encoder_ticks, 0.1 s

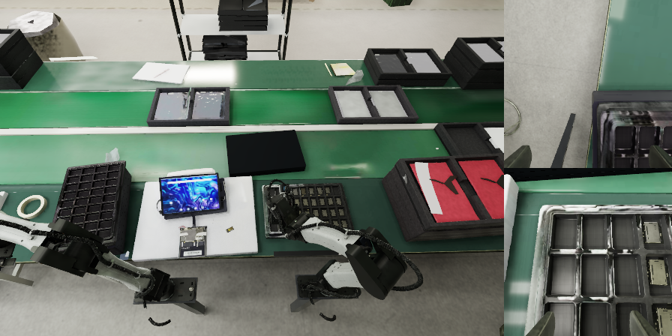R joints 40 76 31 -9 25 31, 278 -142 62, 67 1 -74, 2 -100 0, 57. L joints 74 110 113 -77 -7 -22, 95 689 210, -4 29 -96, 99 12 -1, 88. Camera -146 -5 990, 55 -2 -83, -3 -100 1
2501,2915,2395,1946,2331,2398,57,2892,3303,3330,1174,1969,1798,88

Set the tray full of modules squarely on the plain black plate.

2458,2860,2519,1714,2264,2386,58,2892,3303,3330,1174,1969,1798,88
